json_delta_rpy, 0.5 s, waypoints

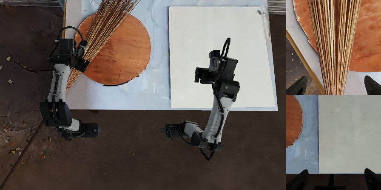R 274 -339 308, 47 2 -88, 0 -100 -3, 94. L 379 297 128, 33 -7 -94, -50 -86 -11, 94. Camera 8 18 1278, 16 -6 -99, 0 -100 6

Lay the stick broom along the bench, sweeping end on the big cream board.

{"left": {"position": {"x": 32.2, "y": -4.3, "z": -98.3}, "rotation": {"roll": 0.2, "pitch": 0.2, "yaw": 0.1}}}
